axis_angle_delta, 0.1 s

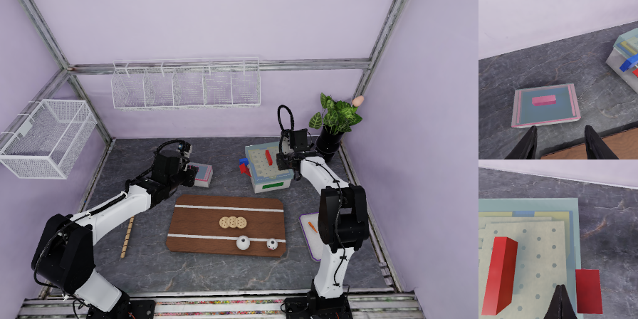R 511 -250 114, 64 13 -76, 18 -98 -1, 0. L 438 114 164, 78 -25 -57, -32 -95 -3, 46. Camera -118 -63 881, 64 -1 -77, -2 -100 -1

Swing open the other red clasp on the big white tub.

right position: 0.1 -1.1 -0.4; rotation: -0.21 0.98 -0.05 0.8
left position: 0.0 0.0 0.0; rotation: -0.77 -0.56 0.31 0.1; gripper: 4.6
